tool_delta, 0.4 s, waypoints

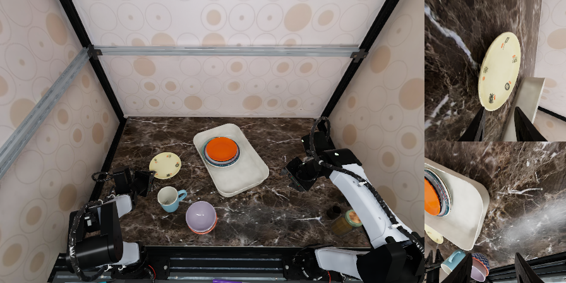R 276 686 384, -28 92 28, 63 39 -67, 50. L -261 811 469, 28 57 78, 24 -82 52, 33. Camera 874, 0 77 63, 100 0 0

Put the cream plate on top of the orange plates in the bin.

R500500500500500500501 L495475501510497495500
